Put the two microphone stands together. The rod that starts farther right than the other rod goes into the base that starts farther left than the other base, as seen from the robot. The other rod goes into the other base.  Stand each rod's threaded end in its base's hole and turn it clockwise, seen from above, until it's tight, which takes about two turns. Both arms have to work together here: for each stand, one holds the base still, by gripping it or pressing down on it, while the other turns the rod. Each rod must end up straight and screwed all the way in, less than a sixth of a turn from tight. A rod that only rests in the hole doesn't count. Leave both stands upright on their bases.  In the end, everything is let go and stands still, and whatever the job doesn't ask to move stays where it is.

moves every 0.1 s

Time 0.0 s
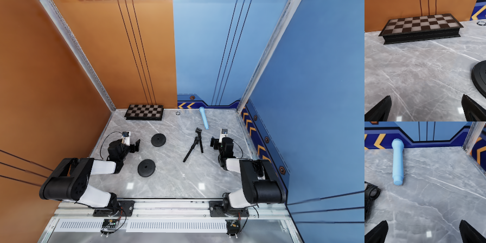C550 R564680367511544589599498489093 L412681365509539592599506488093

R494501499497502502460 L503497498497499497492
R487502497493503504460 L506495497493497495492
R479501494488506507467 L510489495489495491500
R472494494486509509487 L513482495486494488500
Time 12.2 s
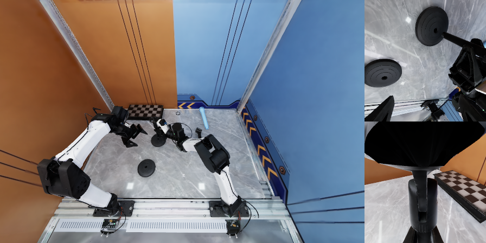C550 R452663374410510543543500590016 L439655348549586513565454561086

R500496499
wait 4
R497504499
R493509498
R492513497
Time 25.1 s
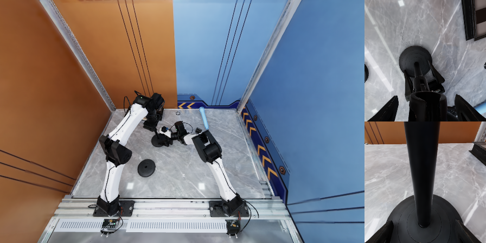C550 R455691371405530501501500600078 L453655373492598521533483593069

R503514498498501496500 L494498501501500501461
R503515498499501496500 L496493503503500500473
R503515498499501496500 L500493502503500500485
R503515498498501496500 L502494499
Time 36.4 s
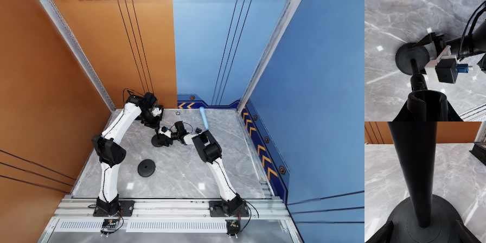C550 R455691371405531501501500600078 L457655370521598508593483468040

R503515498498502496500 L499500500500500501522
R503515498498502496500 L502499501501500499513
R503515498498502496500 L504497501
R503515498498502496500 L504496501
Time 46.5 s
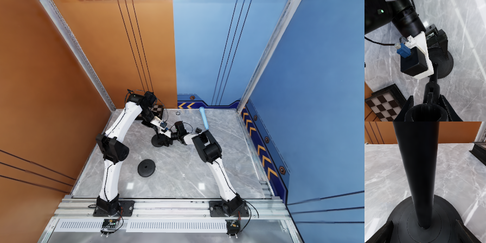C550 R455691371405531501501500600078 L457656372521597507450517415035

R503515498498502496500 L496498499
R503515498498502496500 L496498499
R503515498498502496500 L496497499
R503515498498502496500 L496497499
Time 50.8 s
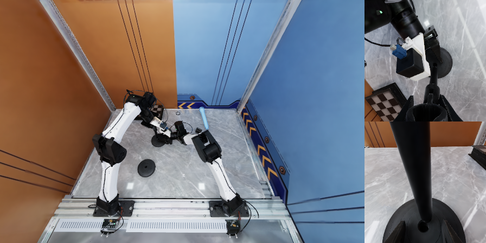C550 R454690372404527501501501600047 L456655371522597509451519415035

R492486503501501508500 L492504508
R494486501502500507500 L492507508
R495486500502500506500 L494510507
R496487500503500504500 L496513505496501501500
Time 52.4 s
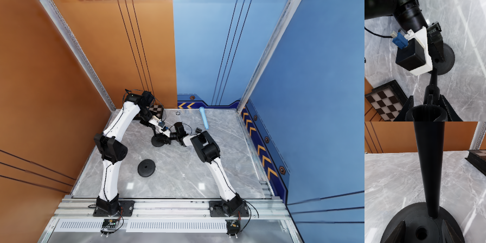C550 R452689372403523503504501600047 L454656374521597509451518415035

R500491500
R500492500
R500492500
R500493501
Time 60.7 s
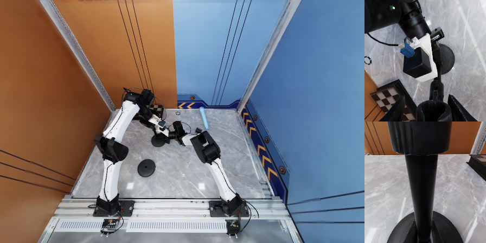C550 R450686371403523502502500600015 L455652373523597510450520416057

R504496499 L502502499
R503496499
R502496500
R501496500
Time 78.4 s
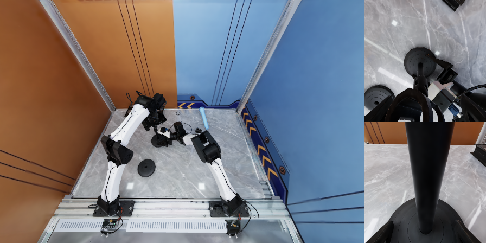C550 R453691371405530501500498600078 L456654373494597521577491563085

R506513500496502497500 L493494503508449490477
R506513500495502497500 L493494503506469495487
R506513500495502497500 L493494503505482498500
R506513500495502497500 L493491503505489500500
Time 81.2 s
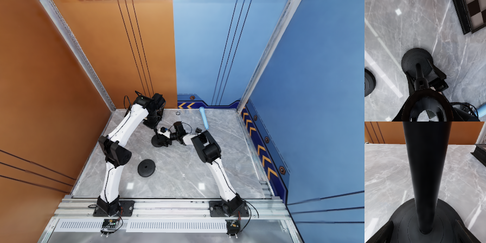C550 R453691371405530501500498600078 L454653373490597524549484586037

R503516498497502496500
R503516498497502496500 L501500502501506499500
R503516498497502496500 L501501503501511499500
R503516498497502496500 L501501503501517499500
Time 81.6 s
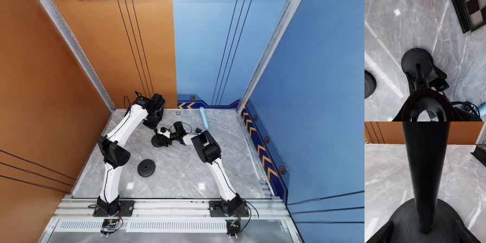C550 R453691371405530501500498600078 L453653373491597524552483584037

R503516498497502496500 L501500503501521500500
R503516498497502496500 L502500503501525500500
R503516498497502496500 L503500503500527500500
R503516498497502496500 L503500503500529500500
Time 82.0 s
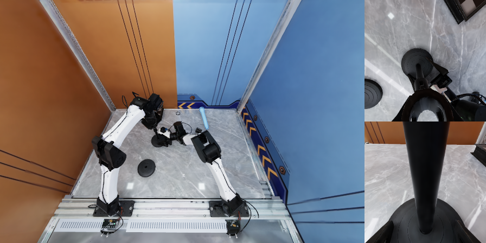C550 R453691371405530501500498600078 L453653373497597526568483571037

R503516498497502496500 L504501503500530500500
R503516498497502496500 L504501502500531500500
R503516498497502496500 L504501501500531500500
R503516498497502496500 L504500501500531500500
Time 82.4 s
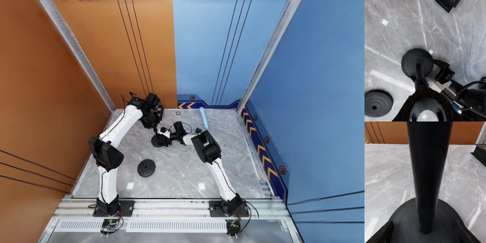C550 R453691371405530501500498600078 L454654373504597526585483551037

R503516498497502496500 L504500500500531500500
R503516498497502496500 L504500500500531500500
R503516498497502496500 L504501499500531500500
R503516498497502496500 L504501499500531500500
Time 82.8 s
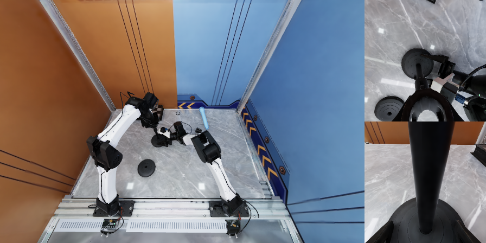C550 R453691371405530501500498600078 L454653373510597523595484526037

R503516498497502496500 L504501498500531500500
R503516498497502496500 L503501498500531500500
R503516498497502496500 L503501498499531500500
R503516498497502496500 L503501498499531500500
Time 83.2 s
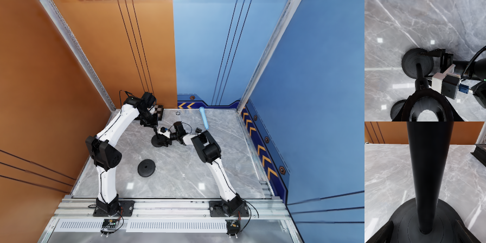C550 R453691371405530501500498600078 L454653373516597521599484500037

R503516498497502496500 L503501498499531500500
R503516498497502496500 L504506499498531501500
R503516498497502496500 L505510499496530500500
R503516498497502496500 L507514500496529500500
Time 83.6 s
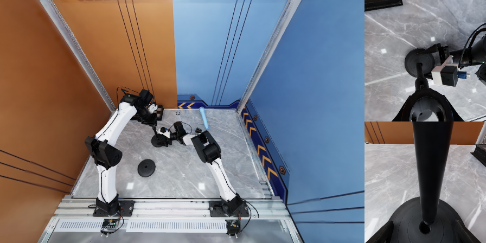C550 R453691371405530501500498600078 L454650373519596518595486474037

R503516498497502496500 L506515499495527500500
R503516498497502496500 L506514499495522500500
R503516498497502496500 L507512501496518499500
R503516498497502496500 L506512501496513498500
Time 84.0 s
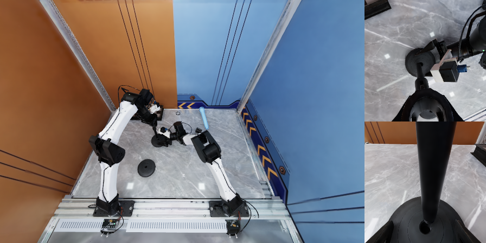C550 R453691371405530501500498600078 L454650373521597514589487457037

R503516498497502496500 L506513500496509498500
R503516498497502496500 L505513501496506498500
R503516498497502496500 L506513501496504498500
R503516498497502496500 L506513501496503498500
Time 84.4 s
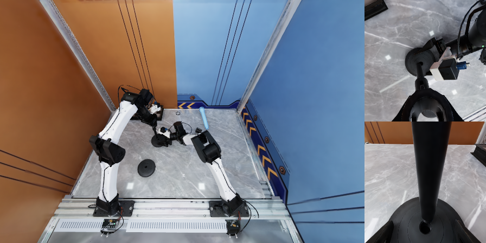C550 R453691371405530501500498600078 L454650372521597513587487453037

R503516498497502496500 L506513502496503498500
R503516498497502496500 L505512502496502498500
R503516498497502496500 L504508502498501499500
R503516498497502496500 L501506499
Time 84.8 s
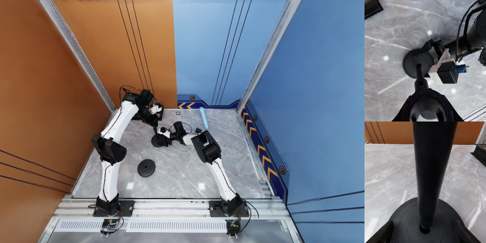C550 R453691371405530501500498600078 L455652373523597511586485452037

R503516498497502496500 L501506498
R503516498497502496500 L501506498
R503516498497502496500 L501506499
R503516498497502496500 L501506498
R503516498497502496500 L500505498
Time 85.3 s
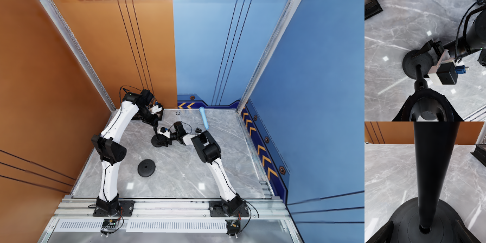C550 R453691371405530501500498600078 L455652373524596512586484451037

R503516498497502496500 L500505498
R503516498497502496500 L498505497
R503516498497502496500 L498504498
R503516498497502496500 L497504498
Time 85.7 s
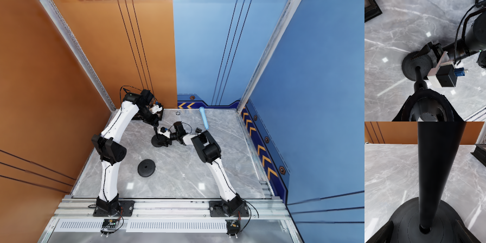C550 R453691371405530501500498600078 L456652374525596512586483451037

R503516498497502496500 L497504497497500502500
R503516498497502496500 L497504497497500502500
R502512499498501497500 L497504497
R502508499499501498500 L497503497
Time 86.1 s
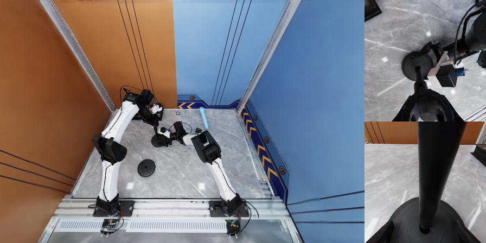C550 R453691371405530501500498600078 L456652374525596511586483451037

R500503500499500499500 L497503497
R499498501500500500500 L498503497
R498494501500500502500 L499503496
R497491501499500504500 L499502496
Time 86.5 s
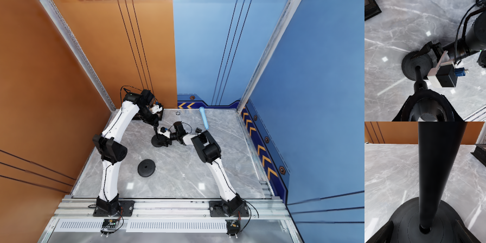C550 R453691371405530501500498600078 L456653374525596511586483451037

R496488501499500507480 L499502496
R495486501499501510480 L498502497
R495486501499500510489 L498502496
R493486501500500512481 L498501496
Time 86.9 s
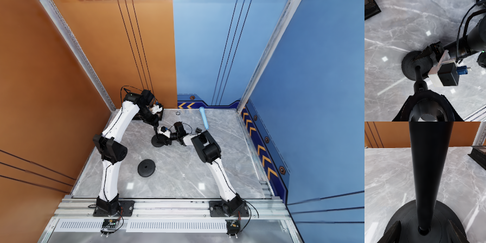C550 R453690371404527502503500600054 L456653374525596511586483451037

R492485501501499513481 L499501496
R492486500502498512476 L499501497
R494488499502498509485 L499500497
R495489498503498507492 L499500498
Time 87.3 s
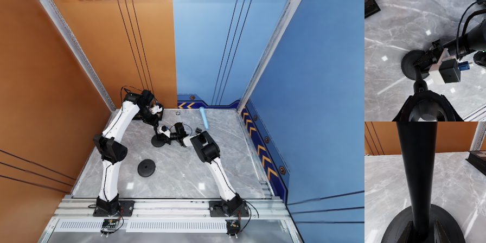C550 R452689372402521503503502600026 L456653374525596510586483451036

R495490498503497506500 L499500498
R495490498503497506500 L499499498
R495490498504497505500 L500497499
R496490498504497505474 L502489502505500498500
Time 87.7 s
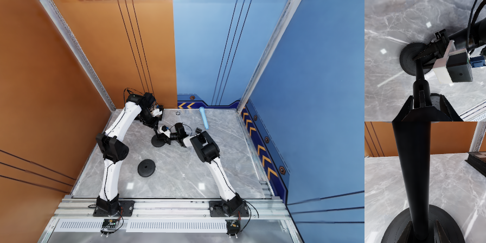C550 R452689372402519502503503600021 L454658371520598502587483453036

R496491498504498504474 L503482506508500496500
R497492500503499503486 L504481508509500496500
R498492501503499502486 L505477511511500495500
R499492502503500502486 L505479510510500496500
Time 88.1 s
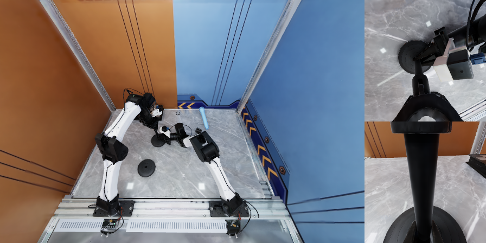C550 R452688372402517502502502600015 L454657370521598503586483453036

R498493502 L504484510508500496500
R498493501 L505492509506500497500
R499494501 L504496508504500498500
R499494502 L504497507504500498500
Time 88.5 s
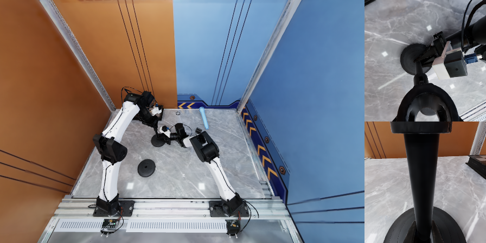C550 R452688372401517502502502600015 L454654371522597506586484452036

R499494501 L503497506503500498516
R499495501 L503497506503500498515
R500495501 L502499501501500499509
R500495501 L500502496
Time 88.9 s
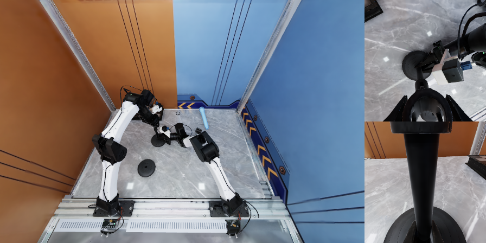C550 R452688372401517502503502600015 L456652374524596512586485451050

R499495501 L498504494496500501500
R499495501 L498506494496500501500
R499495501 L498505494497497505511
R500495501 L499504494499495510511
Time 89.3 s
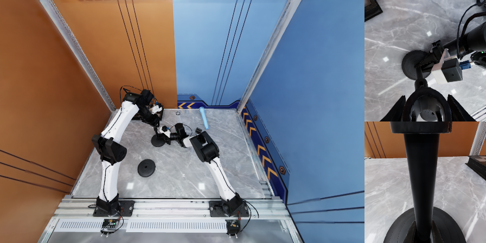C550 R452688372401517502502501600015 L455652374524596512586485452058

R500495501 L498503496501492514506
R500495501 L498502497503491517500
R499496501 L495504500502492514500
R499496501 L492509501499493510500
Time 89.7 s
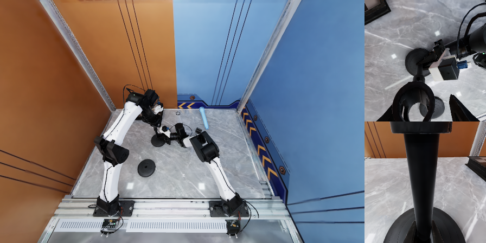C550 R452688372401516502502500600015 L457649372514598517589495455061

R499496501 L491512502498495507500
R500497500 L494514502497496506500
R500497500 L494515502497497505500
R500497500 L494515502497497505500
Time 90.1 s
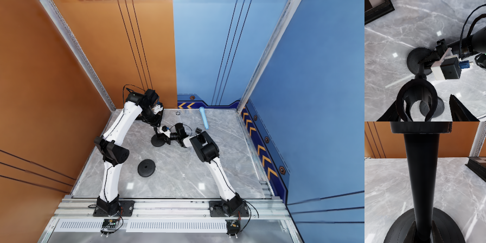C550 R452688372401516502502500600015 L456649372512598517590497458061

R500497500 L496514503497498504500
R500497500 L498513502497499504500
R500497500 L499509501498500502500
R500498500
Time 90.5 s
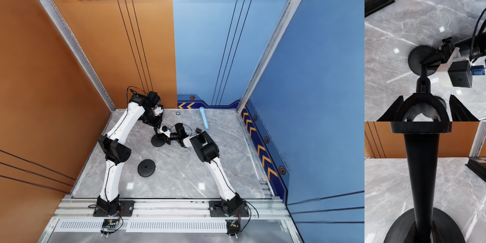C550 R452688372401516502502500600015 L456654373507599514591499459061

R500498500 L499494500
R500498500 L500494499
R500498500 L500494499
R500498500 L501494499
R500498500 L501492500
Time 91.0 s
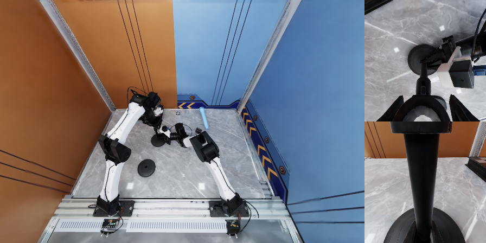C550 R452688372401516502502500600015 L455655372507599513591499459061

R500498500 L501491500
R500498500 L500493500
L501496500
hold
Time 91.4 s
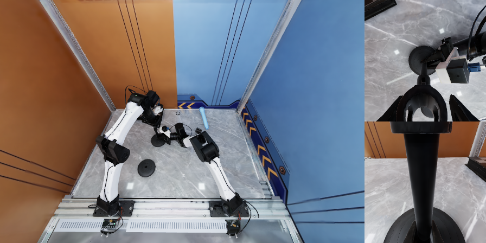C550 R452688372401516502502500600015 L455652372508598516591499459061

L501503501
L500503501
L500503501
L501503501
L501503500
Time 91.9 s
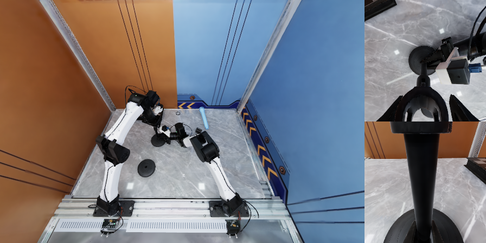C550 R452687372401516503503499600015 L455652372508598516591499459061

L500503501
R500502499 L500503501
R500503499 L500503500
R500503499 L500503500
R500503498 L500503500
R499503497 L500503500
R499504496 L500502500
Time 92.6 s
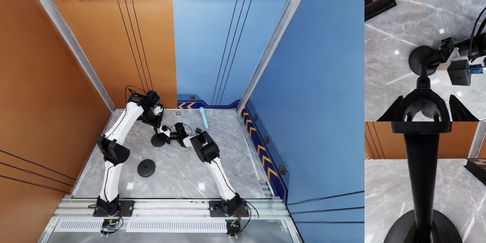C550 R452687372401516503503499600015 L455652372508598516591499459061

R499504496
R499505495
R499506494
R499507493
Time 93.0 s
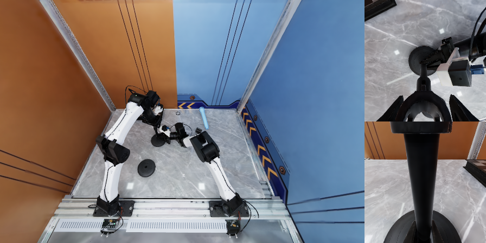C550 R452686372401515503503498600015 L455652372508598516591499459061

R499507493
R498507493
R498507493
R499507493
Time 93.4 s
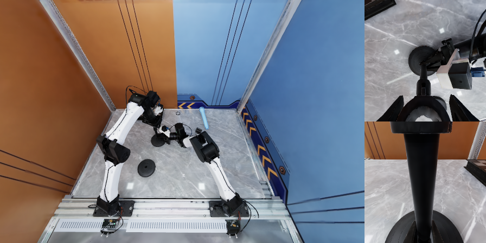C550 R451686372401515503503498600015 L456653373508599515591499459061

R499507492
R500508494
R501508497
R501508499
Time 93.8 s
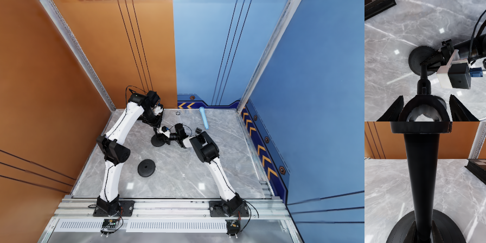C550 R451687371401515503503498600015 L455653372508599515591499459061

R501508500
R502509502
R502509503
R501509502
R500509500
R500511499498499498490
R500512499497499498490
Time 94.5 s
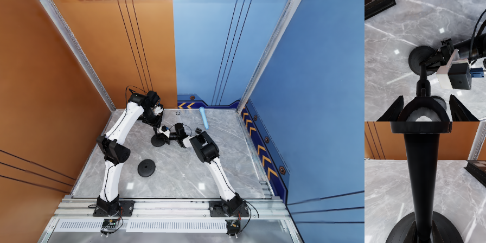C550 R451686372401515503503498600015 L455653372508599515591499459061

R500512499497499498490
R501512498497499498490
R501513497498499498490
R501512497
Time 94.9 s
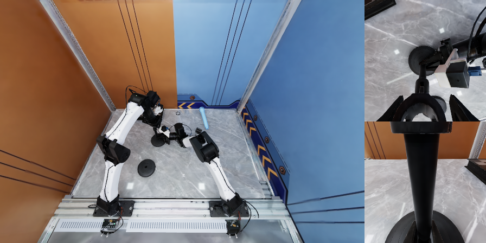C550 R451687372401516503502499600015 L455653372508599515591499459061

R501509498
R501507499
R501507499
R501507499
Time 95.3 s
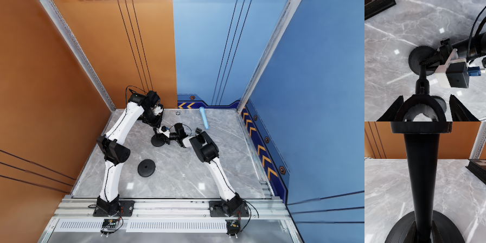C550 R451687372401515502502498600015 L455653372508599515591499459061

R501507499
R501507499
R501507499
R501506499
R501506499
R501506499
R501506499
R501506499
R501506499
R501506499
R501506499
R502506499
R503506500
R504506500
R504506500
R505505500
R505505501
R505505501
R506505501
R506506502
R506506502
R507505502
R507505502
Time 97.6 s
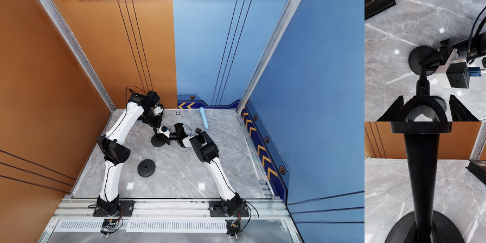C550 R451687372401515502501497600015 L455653372508599515591499459061

R506505502
R506505502
R502502501
hold
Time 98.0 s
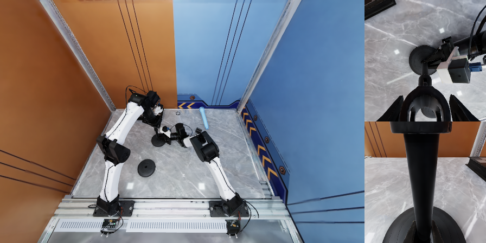C550 R452688372401516501501499600015 L455653372508599515591499459061

hold
R500500501499501500527
R500500501499501500527
R500500500499500500522
R497498498
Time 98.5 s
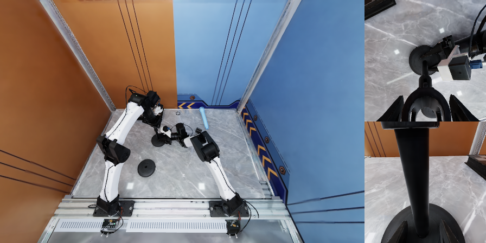C550 R453689372401517502502500600041 L455653372508599515591499459061

R497497498
R497498499
R498498499501500501524
R498498500501500501524
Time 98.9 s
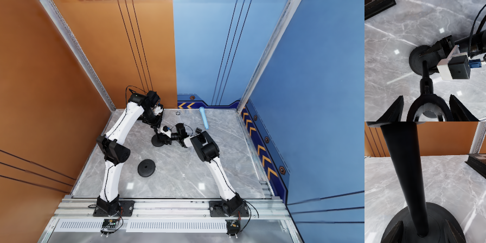C550 R453690372401517502502501600059 L455653372508599515591499459061

R499496500502500501513
R499494501
R499494501
R499494501
R503496502502500497513
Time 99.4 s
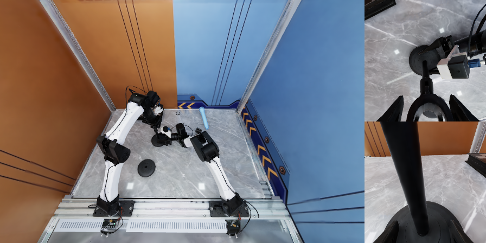C550 R453690372402517502502501600068 L455653372508599515591499459061

R506498502503500493513
R509499502503500489507
R510499501502499487500
R509500501501500489500
